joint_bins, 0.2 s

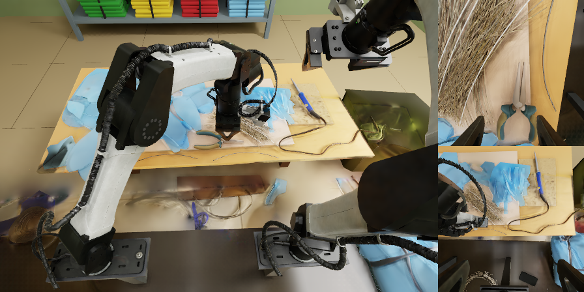R joints -12 77 99 -84 -6 -10, 275 -269 321, 46 1 -89, 0 -100 -1, 94. L joints -43 133 113 -69 0 53, 333 -82 61, 2 -2 -100, -99 10 -2, 57. Camera -108 -19 586, 59 -5 -81, -6 -100 2

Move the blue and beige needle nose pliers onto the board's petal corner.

128 128 128 128 128 128 255 128 129 130 127 128 127 153
